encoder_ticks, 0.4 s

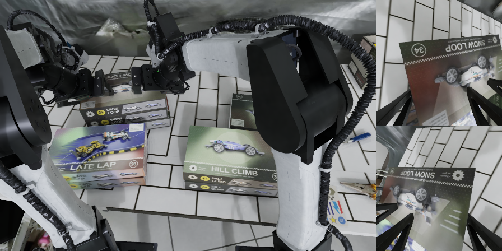R joints 35 114 89 -26 -11 19, 409 137 118, 39 51 -77, 41 -84 -36, 94. L joints 26 99 74 -45 28 16, 378 285 117, 48 -30 -83, 0 -94 34, 94. Camera -90 7 558, 64 3 -77, 4 -100 -1
2449,3345,3060,1747,1920,2269,94,2344,3169,2885,1532,2371,2231,94

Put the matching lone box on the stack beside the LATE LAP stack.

2472,3325,3033,1805,1890,2285,94,2333,3167,2880,1527,2463,2258,94
